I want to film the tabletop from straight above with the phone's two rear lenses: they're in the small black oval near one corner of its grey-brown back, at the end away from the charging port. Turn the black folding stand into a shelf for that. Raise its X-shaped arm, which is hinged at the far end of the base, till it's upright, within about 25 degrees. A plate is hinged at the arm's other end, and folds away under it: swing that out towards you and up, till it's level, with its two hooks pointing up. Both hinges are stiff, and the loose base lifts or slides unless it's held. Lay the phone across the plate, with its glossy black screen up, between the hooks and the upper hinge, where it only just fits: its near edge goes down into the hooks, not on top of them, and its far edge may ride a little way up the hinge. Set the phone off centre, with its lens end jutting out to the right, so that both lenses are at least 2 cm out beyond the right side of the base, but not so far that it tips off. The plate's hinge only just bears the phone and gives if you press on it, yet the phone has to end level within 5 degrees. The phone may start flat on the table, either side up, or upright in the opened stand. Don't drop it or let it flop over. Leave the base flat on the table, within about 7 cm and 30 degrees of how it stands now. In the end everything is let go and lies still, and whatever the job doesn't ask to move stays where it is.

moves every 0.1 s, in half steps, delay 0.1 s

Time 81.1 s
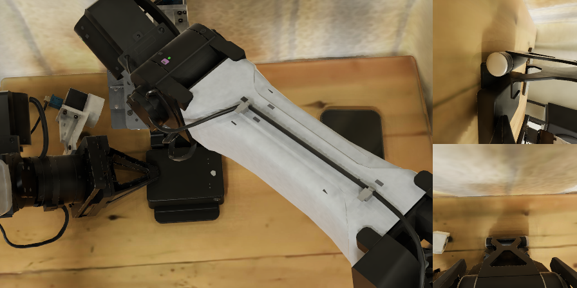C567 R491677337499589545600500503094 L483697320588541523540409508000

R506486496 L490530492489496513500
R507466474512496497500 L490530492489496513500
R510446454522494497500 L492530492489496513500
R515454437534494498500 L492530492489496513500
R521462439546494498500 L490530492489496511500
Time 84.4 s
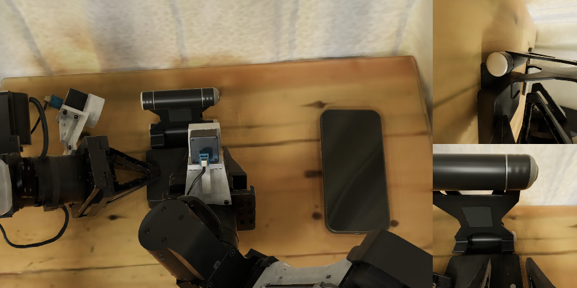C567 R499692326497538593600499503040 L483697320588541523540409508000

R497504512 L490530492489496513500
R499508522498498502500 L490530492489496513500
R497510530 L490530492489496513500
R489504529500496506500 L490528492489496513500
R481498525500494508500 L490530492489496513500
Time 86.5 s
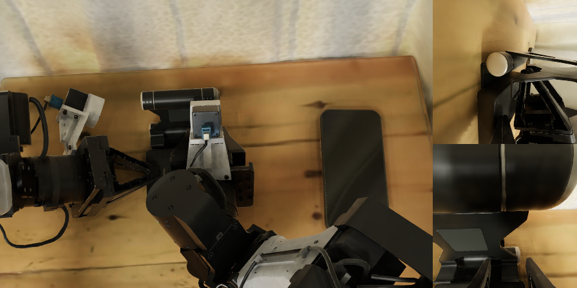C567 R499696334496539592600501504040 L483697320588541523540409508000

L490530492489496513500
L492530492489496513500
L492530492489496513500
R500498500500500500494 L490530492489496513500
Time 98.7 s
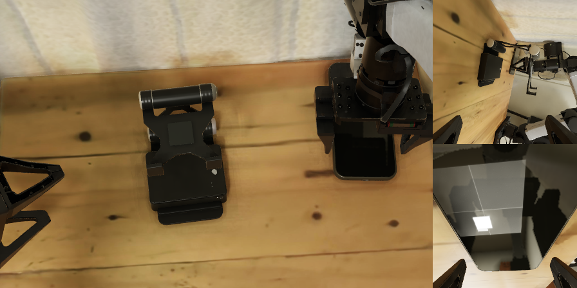C567 R549701329501596473600498496094 L458673305580540546533408522093

R496504508512498501500
R496496510512498501500
R496500508512498501500
R496506508510500500500
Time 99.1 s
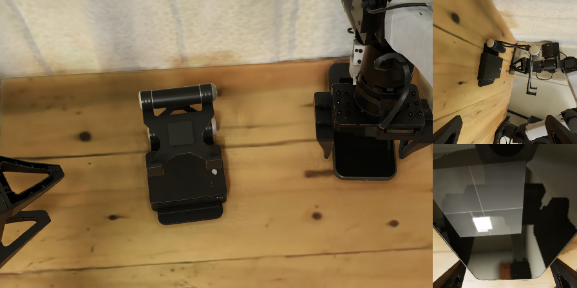C567 R549703328501597474600498497094 L458673305580540546533408522093

R496506506510500500500
R496506508508500500500
R496506508508500500500
R496506506508500500500
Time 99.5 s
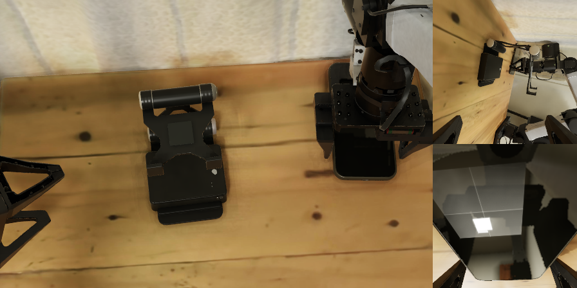C567 R549703328500597475600499497094 L458673305580540546533408522093

R496506508508500500500
R496506506508500500500
R496506508506500500500
R496506506
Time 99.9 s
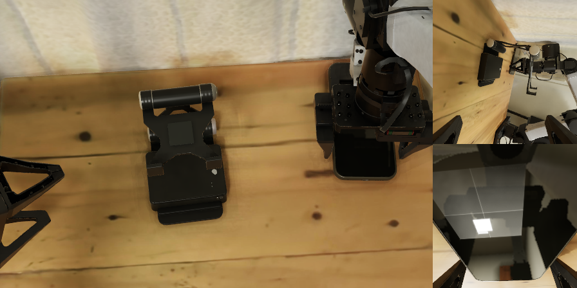C567 R549703328500597476600499497094 L458673305580540546533408522093

R496504504
R498504502
R498504504
R496504504
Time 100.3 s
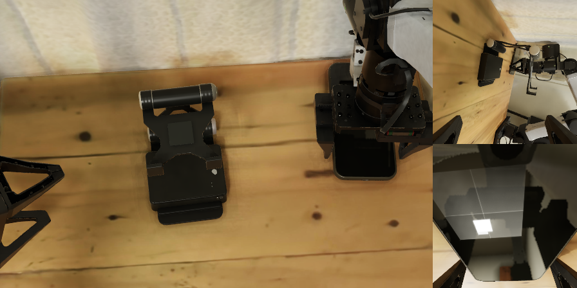C567 R549703328500597477600499497094 L458673305580540546533408522093

R496504504
R498504502
R498504504
R498504502
R498504502
R498504504
R498504502502500500460
R498504502502498500460
R502504500500500498460
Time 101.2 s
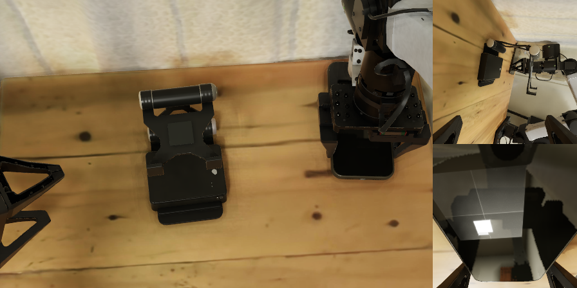C567 R549703328500598478600500496081 L458673305580540546533408522093

R502504500500500498460
R502504500500500498460
R503488482
R502472462
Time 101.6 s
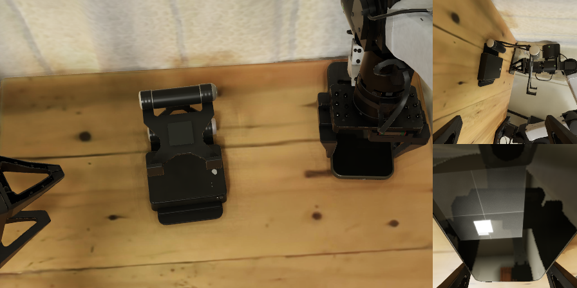C567 R549703329500598478600500497081 L458673305580540546533408522093

R501472438
R500474418
R500474414
R502474420
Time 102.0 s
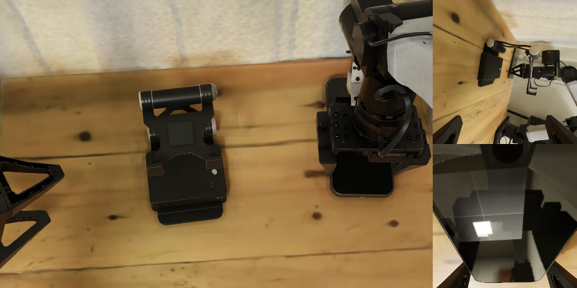C567 R548703319500598480600500498081 L458673305580540546533408522093

R503472438
R504476452
R504480460
R504482464
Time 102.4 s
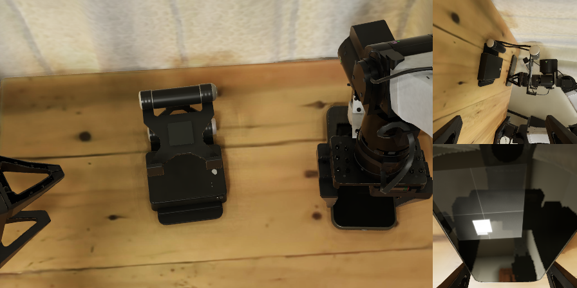C567 R547703311500598480600500497081 L458673305580540546533408522093

R504484466
R506486468
R506488468
R505488470494500498490
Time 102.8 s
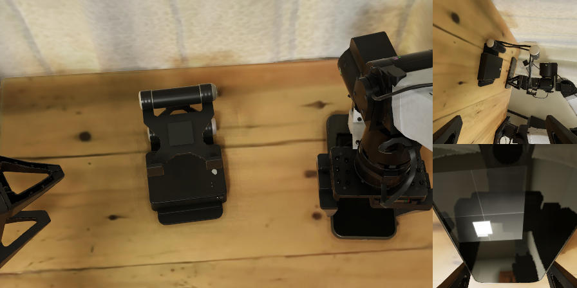C567 R547703309500598482600500497081 L458673305580540546533408522093

R505494474492500498490
R505500476490500498490
R507500476490500498490
R507500476490500498490
R507500476490500498514
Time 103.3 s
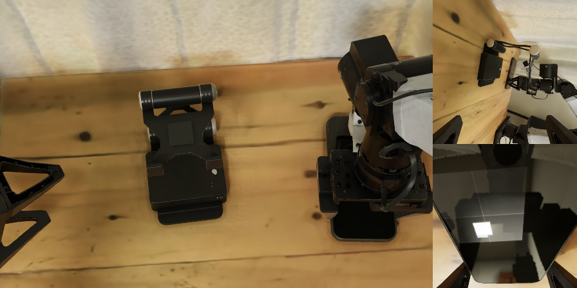C567 R547703308500598483600500497081 L458673305580540546533408522093

R507500476490500498514
R505500476490500498513
R505500478492500500500
R505500478492500500500
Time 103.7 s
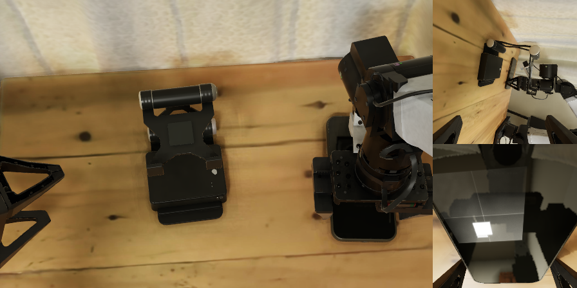C567 R547703308500598483600500497093 L458673305580540546533408522093

R505500478490500498500
R505500478490500498500
R505500478490502498500
R505500478490500498500
R505500478490500498500
R505500478490500498500
R505500478490500498500
R505500478490500498500
R505500478490500498500
R505500478490500498500
R505498480490500498500
R505500478490500498500
R505500478490500498500
R505500480490500498500
R504482500490502498500
R505464522490504500500
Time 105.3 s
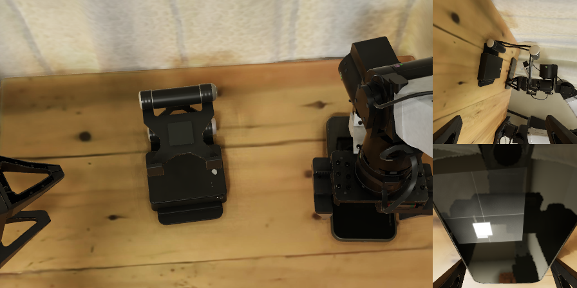C567 R547703308500598483600500497094 L458673305580540546533408522093

R505464552492504500500
R504464580
R506474584
R510480573
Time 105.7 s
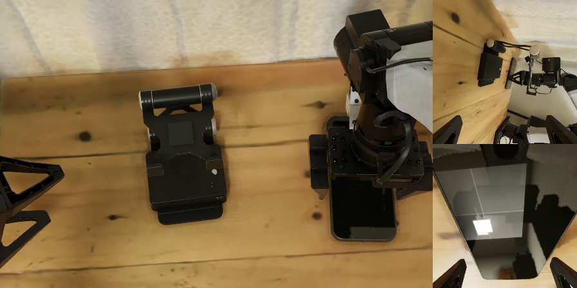C567 R546701315500598479600499496094 L458673305580540546533408522093

R511482557
R512488545
R510492539
R510496537
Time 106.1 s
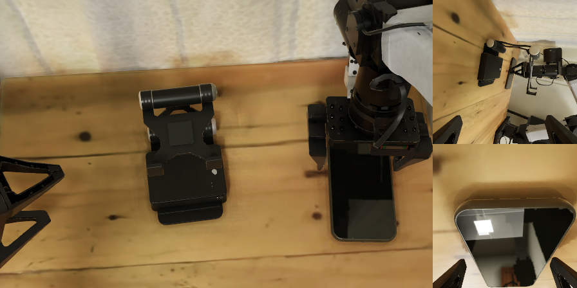C567 R547701324500598478600499496094 L458673305580540546533408522093

R510494535
R510492533
R510490533
R509488526
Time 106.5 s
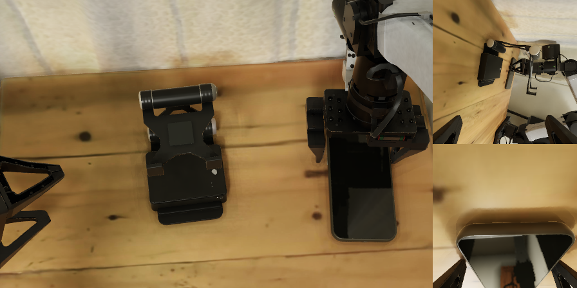C567 R547703327500597477600499496094 L458673305580540546533408522093

R509494522
R511500519
R509504518
R509504518
R511504519
R509504518
R509504518
R509504518
R511504519
R509504518
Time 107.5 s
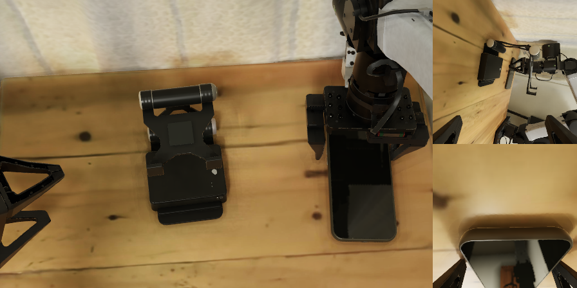C567 R547703328499597476600500496094 L458673305580540546533408522093

R509504518
R507504514
R507502512
R505502510
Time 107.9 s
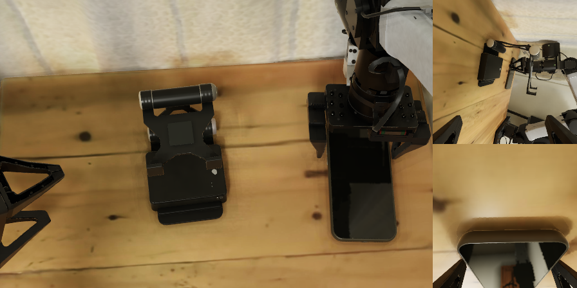C567 R547703328499597476600500496094 L458673305580540546533408522093

R506502508
R504502508
R504502506
R502502506
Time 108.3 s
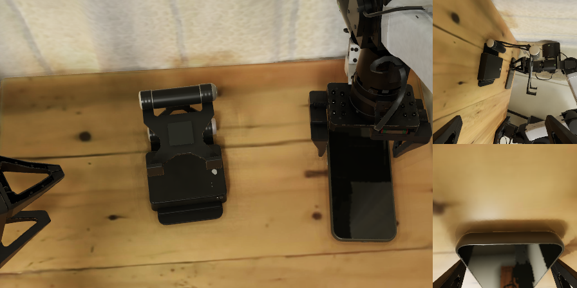C567 R548703329499597477600500496094 L458673305580540546533408522093

R502502504
R502502504
R502502504
R502502504
R500502504
R502502504
R500502504
R500502504
R502502504
R500502504502500498460
R500502504502500498460
R500498500500500498460
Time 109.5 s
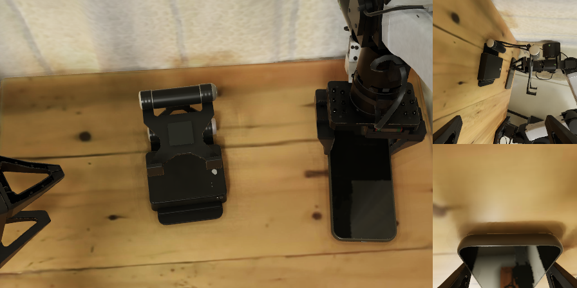C567 R548703330499597478600500496080 L458673305580540546533408522093

R500496500500500498460
R500496498500500498460
R500454492502506498490
R501412486504514496490
R501386484510528495490
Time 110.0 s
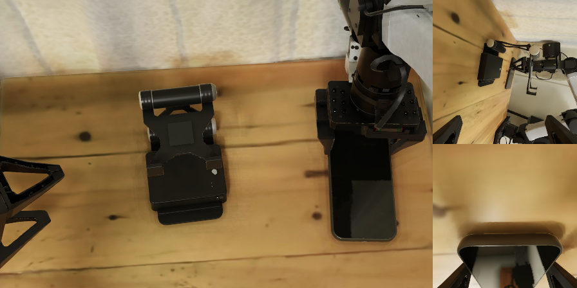C567 R548703330500597478600499496080 L458673305580540546533408522093

R497362482516540497490
R493342472518548499490
R490336463516554503490
R490344457512556505490
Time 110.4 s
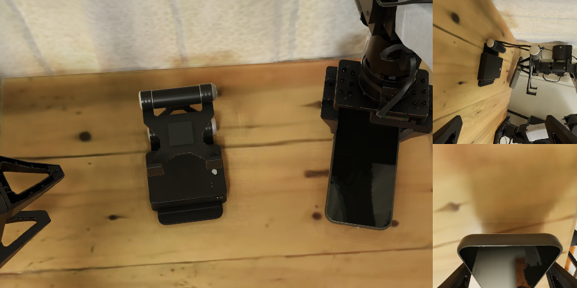C567 R549690332501599489597497475080 L458673305580540546533408522093

R490352455510556506490
R490356453509556510490
R488354451509556512490
R480354451511556515490
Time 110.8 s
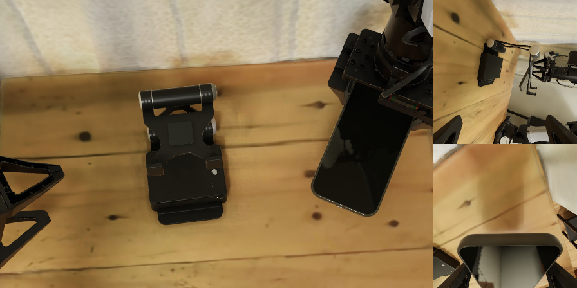C567 R549678331499600496589498454080 L458673305580540546533408522093

R470354450513556519490
R448366451513556521490
R432378453511556523490
R410398456507556524490
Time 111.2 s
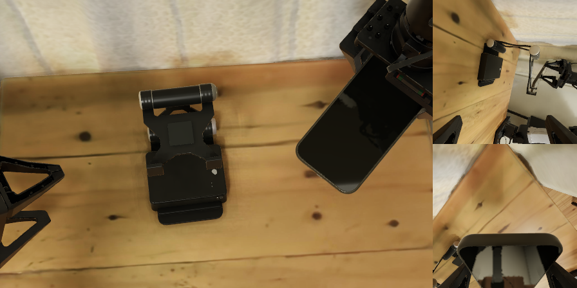C567 R548664331496600505573506432080 L458673305580540546533408522093

R396414459505554526490
R394424463505556528490
R396428467505556530490
R399432471504558532490
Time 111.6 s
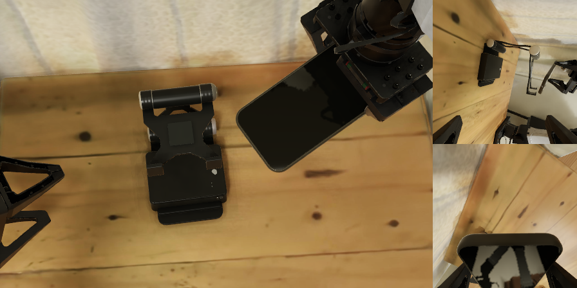C567 R532657330491599510550513415080 L458673305580540546533408522093

R399434475504556534490
R395444481504554534490
R397454485504550534490
R419460484503538530490
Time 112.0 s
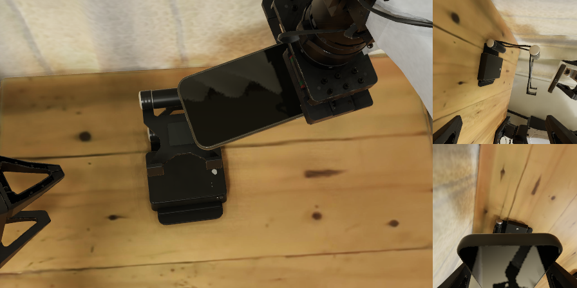C567 R520654330486598515529519406080 L458673305580540546533408522093

R437478487503524524490
R453490486501514518490
R457498484501506514490
R459496480501502512490
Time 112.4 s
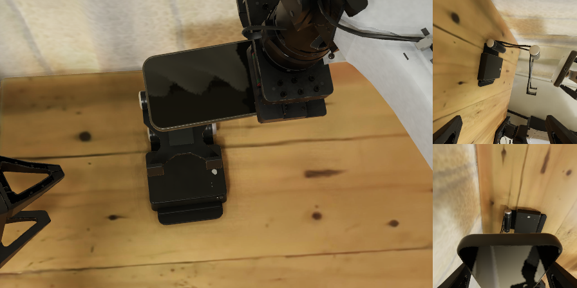C567 R513656330482597518514521403080 L458673305580540546533408522093

R461492480503500512490
R467488480503498512490
R471484483504498510490
R471480483504498510490
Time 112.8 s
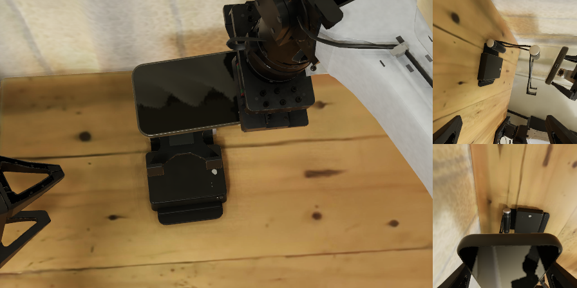C567 R509660330481597518513520403080 L458673305580540546533408522093

R471480481504498510490
R471484479502496510490
R475480479502496508490
R479474479502496508490
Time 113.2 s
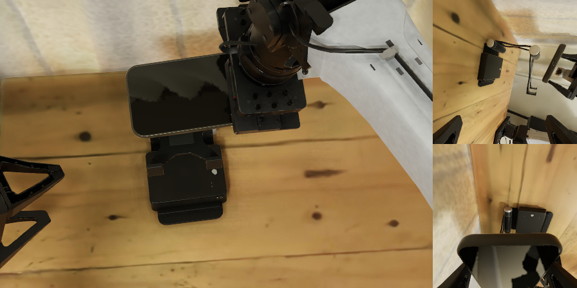C567 R508662331481596518512521403080 L458673305580540546533408522093

R481470479502496508490
R483468477502496508490
R483468477502498508490
R483468477502498508490
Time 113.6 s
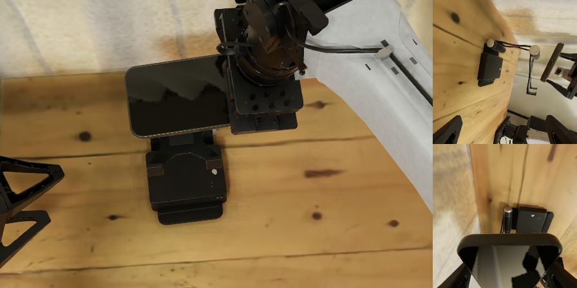C567 R507663331481596518513521403080 L458673305580540546533408522093

R485468479502498508490
R493470484502498508490
R499470488502498506490
R500472490504498506490
